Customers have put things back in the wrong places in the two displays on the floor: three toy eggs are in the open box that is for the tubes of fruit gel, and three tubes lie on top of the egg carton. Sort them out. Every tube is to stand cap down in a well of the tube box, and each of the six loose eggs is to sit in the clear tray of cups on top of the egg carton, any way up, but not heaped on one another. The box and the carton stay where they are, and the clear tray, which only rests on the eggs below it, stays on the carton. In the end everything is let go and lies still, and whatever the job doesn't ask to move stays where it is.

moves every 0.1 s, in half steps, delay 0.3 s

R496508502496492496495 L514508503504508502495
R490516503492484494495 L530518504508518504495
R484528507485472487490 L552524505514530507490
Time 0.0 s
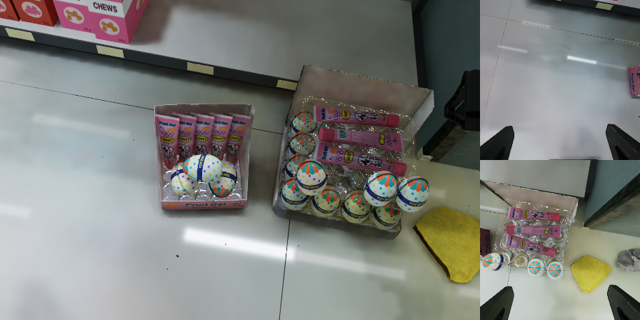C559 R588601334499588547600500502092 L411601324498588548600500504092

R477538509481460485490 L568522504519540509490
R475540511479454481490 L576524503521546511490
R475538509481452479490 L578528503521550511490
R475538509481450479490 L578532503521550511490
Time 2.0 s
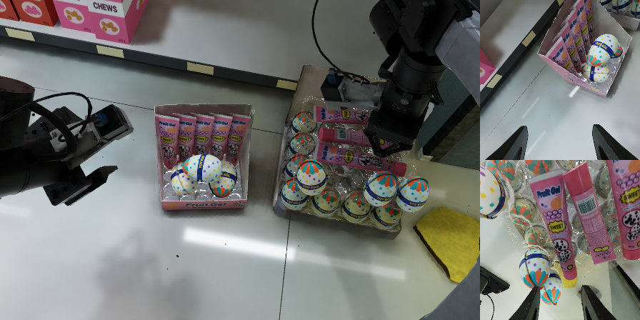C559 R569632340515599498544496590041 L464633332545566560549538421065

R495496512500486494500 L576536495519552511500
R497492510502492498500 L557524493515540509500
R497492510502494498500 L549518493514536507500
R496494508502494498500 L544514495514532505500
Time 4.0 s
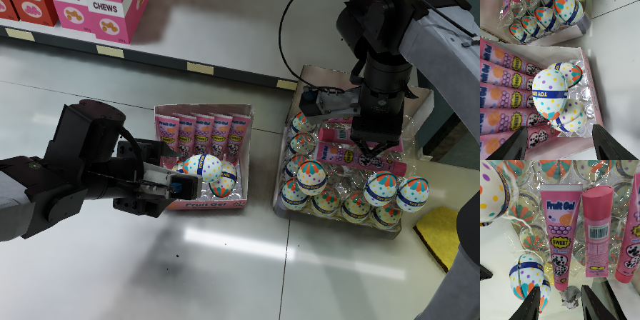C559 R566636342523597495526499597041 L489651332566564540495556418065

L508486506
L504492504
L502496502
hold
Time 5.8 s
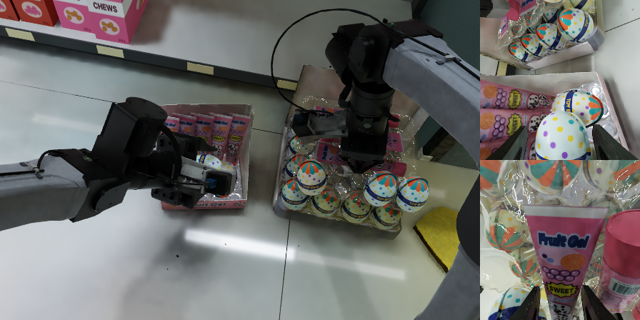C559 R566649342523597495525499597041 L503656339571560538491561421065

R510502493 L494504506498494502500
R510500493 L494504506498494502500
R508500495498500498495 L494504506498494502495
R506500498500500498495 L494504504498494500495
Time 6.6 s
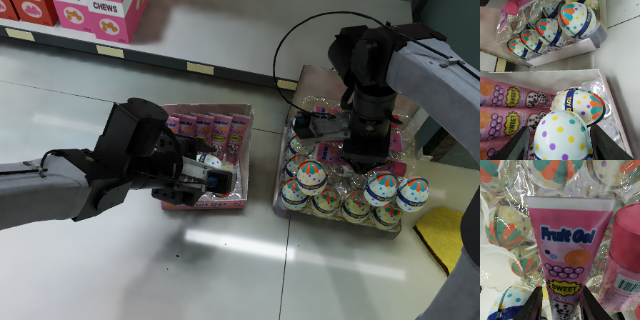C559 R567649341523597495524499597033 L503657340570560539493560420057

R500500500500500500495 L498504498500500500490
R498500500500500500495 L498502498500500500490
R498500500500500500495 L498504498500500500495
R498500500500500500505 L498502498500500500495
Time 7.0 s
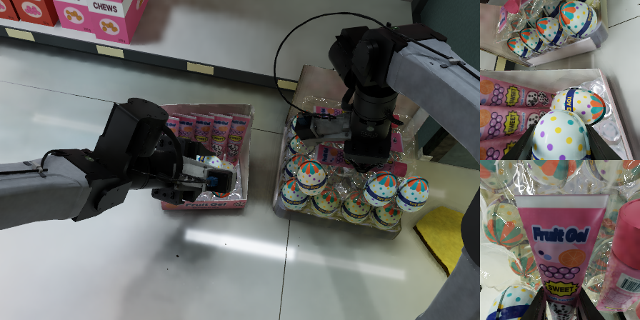C559 R567649341524597495524499597029 L502657340569560539493560420048

R500472500 L498504498500500502495
R500446500 L498504498498500502505
R509422515508508506500 L498504498
R518412537519516515500 L498504498
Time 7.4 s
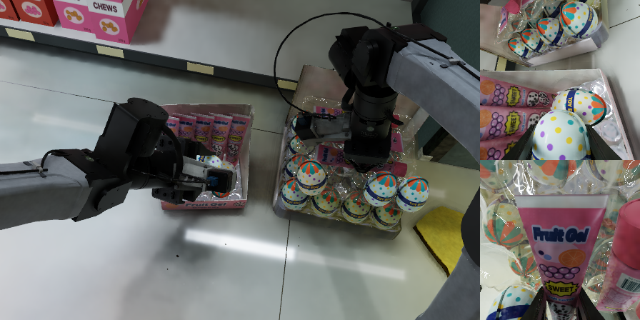C559 R567649341524597495524499597029 L503657340570560539493560420048

R516432533519514513500 L498504498
R520448533521520519500 L498504498
R524458534522524525500 L498502498
R534456534528532530500
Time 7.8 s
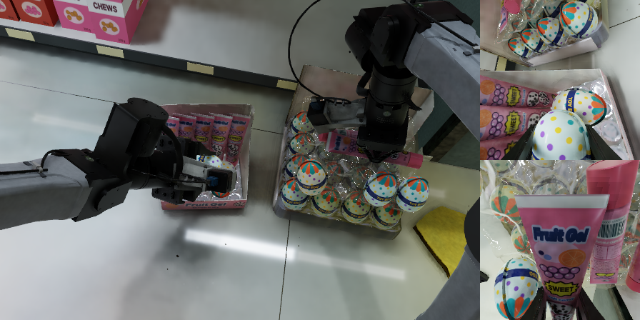C559 R572639343522597496531497595029 L503657340570560539493560420048

R534450532532534532500
R525448518532534532500 L498476496496492498500
R522452503530536532500 L496452496494484498500
R513460487526536530500 L514426499492478494500
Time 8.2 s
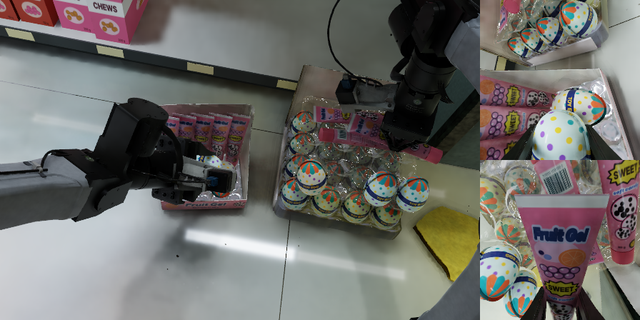C559 R580637346514599500544494590029 L502657340569560539493560420048

R508468474522534529500 L538410502496474492500
R500474474518528527500 L551396511501474486500
R500474474518528525500 L561386518505474484500
R500474472519528523500 L565388520505474484500
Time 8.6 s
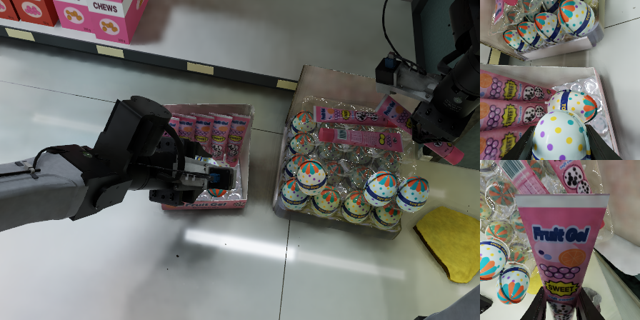C559 R587631345503599514563487577029 L503655337564567538497552415048

R502472470519528523500 L571392518505474484500
R502470468521528523500 L575402517503474484500
R504470470521528523500 L573420517499472488500
R502472470519528523500 L571430516497472490500
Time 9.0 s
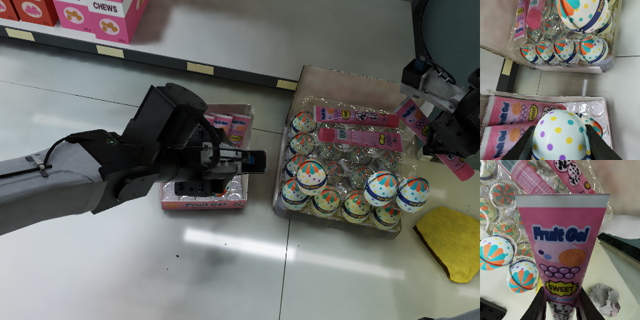C559 R590629338498598521574488566029 L513641337562565544507551414048

R504472472519528523500 L575434519497470488500
R504472472519528523500 L581436519497470486500
R504472474521526523500 L583442517497470486500
R504472474521526523500 L585456517495468486500
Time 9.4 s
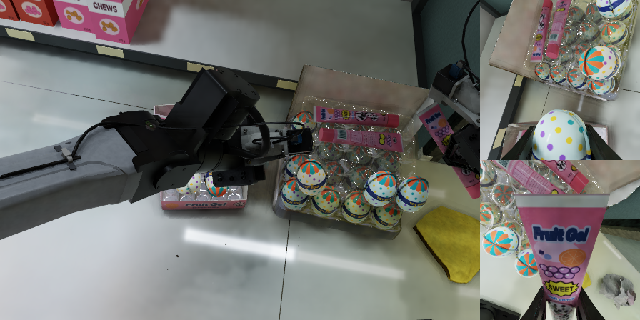C559 R593626332495596528583488554029 L524634338558566547516548414048

R504472474521524523500 L587466519495466486500
R501472476521524523500 L587474519495466486500
R497476482519518521500 L581486519495468486500
R493480490515514519500 L571492518497470486500
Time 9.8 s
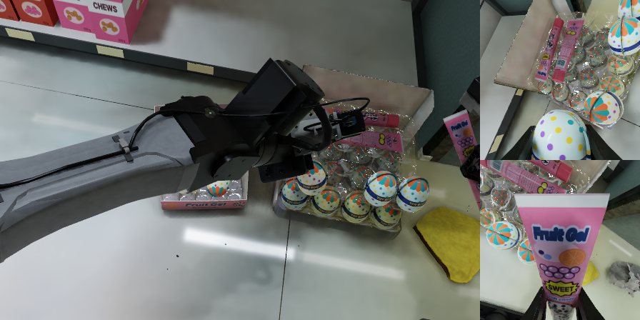C559 R597623325493593537592491539029 L537629339554567551527544414048

R490482495511508517500 L559494518497474486500
R490484497509506515500 L549492515499478488500
R488486497509506513500 L539488512501482488500
R486488501507502510500 L533486510503486488500
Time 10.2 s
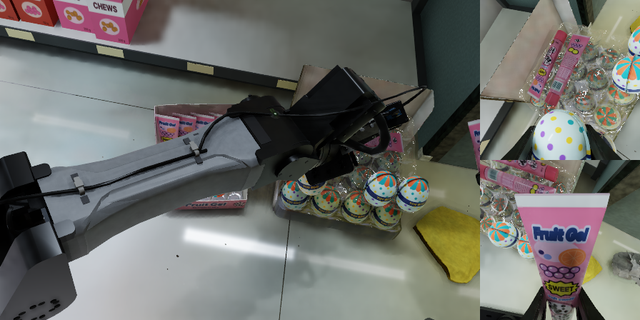C559 R600621321492589544596494528029 L550632340548569554540538417048

R486488503507502510500 L530486508503488490500
R486490505505500510500 L528488506502490492500
R486490505505500510500 L526490506502492492500
R486490505505500508500 L524490503502492492500
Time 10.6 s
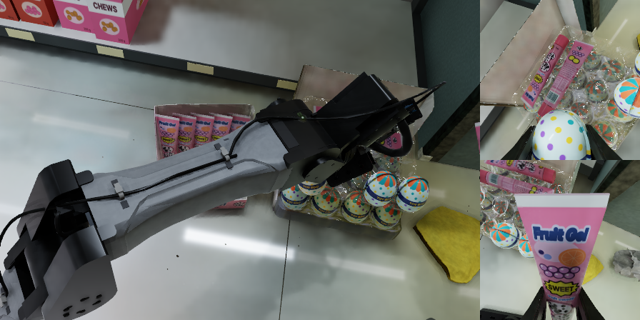C559 R600620320492588546597496525029 L556634342544570556547535419048

R490492505504500506500 L524490503502494492500
R494492504 L524488503502494492500
R496494502 L518486503504496492500
R498494502 L514484501504496494500
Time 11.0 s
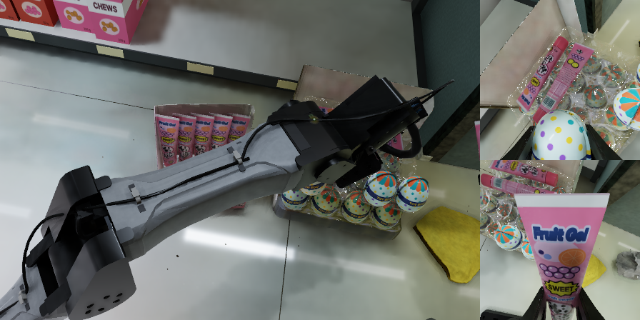C559 R599620320489587547597499525029 L558635343543570557550534420048

R500494502 L512482501506498494500
R500494502 L512482501506498494500
R502494502 L510484501506498494500
R502494502 L510482501506498494500
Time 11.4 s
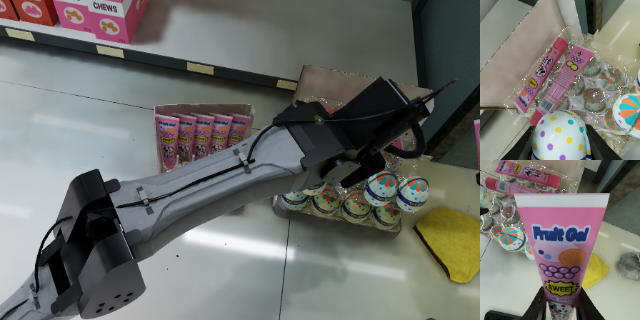C559 R598619320488587548597500525029 L559636343543570557551533421048

R502496502 L508486500504498496500
L504490500
L504490502
L502496502
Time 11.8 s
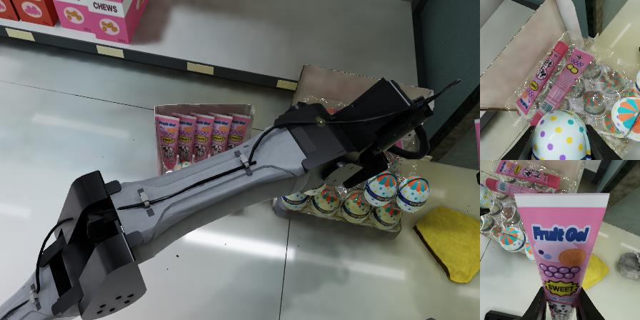C559 R598619320488587548597500525029 L560635343543569558552534421048

L502496502
hold
L500504500
L500506500
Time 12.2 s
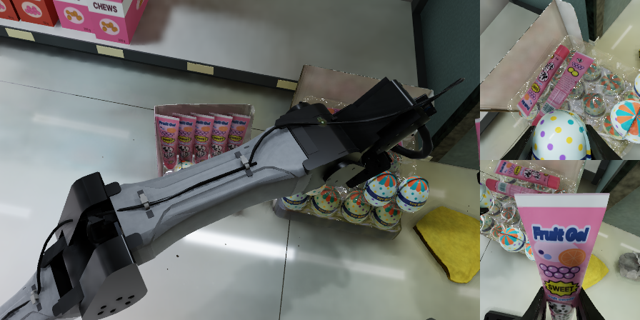C559 R599619321488587548597500525029 L560633343544568559553534422048

hold
hold
hold
hold
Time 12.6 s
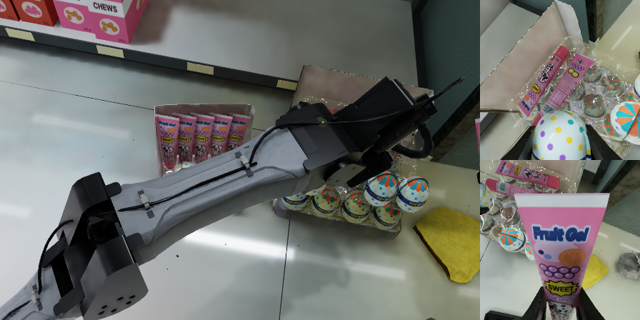C559 R599619321488587548597500525029 L561634343544568559553534422048

hold
L502516506500498498500
L505532514500496498500
L505556516
L501578518496496506500
L497584516496496508500
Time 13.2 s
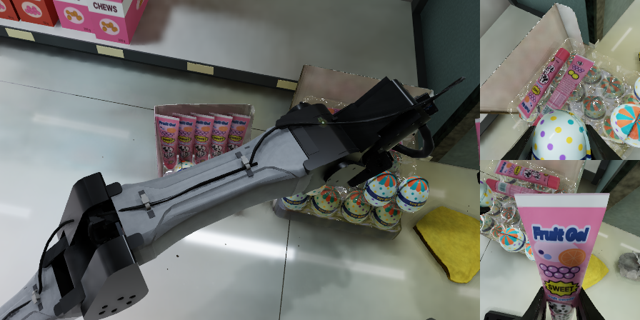C559 R599619321488587548597500525029 L562633344546565560554533423048

L495576512496498508500
L492552507496498506500
L490530505
L490522505
